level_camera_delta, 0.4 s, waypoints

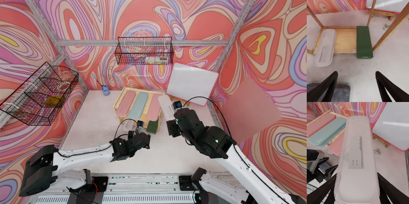R 104 502 284, -22 67 71, 95 -1 30, 69. L -71 674 294, 22 64 74, 97 -4 -26, 84. Camera 795, 0 77 63, 100 0 0

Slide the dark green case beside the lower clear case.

R500500500500500500460 L535550511508499501501
